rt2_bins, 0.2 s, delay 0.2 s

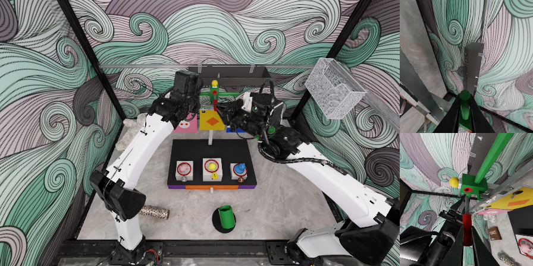R 388 -7 416, 77 62 -16, 0 -25 -97, 16. L 489 82 395, 90 -15 -40, 41 0 91, 15. Camera -55 59 792, 65 0 -76, 0 -100 0

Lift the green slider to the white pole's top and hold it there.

0 130 128 127 128 128 128 255 128 128 128 127 127 128 255
